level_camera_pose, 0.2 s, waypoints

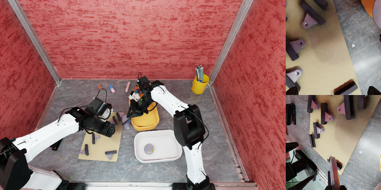R -67 736 459, -65 74 -21, 71 68 17, 7. L -184 758 391, 22 94 27, 92 -11 -38, 78. Camera 888, 0 77 63, 100 0 0
R483684365435574479571568517007 L454690348522594527592489462078

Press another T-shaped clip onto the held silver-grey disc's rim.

R486683369433572484570569516000 L444696347501599514570509429079
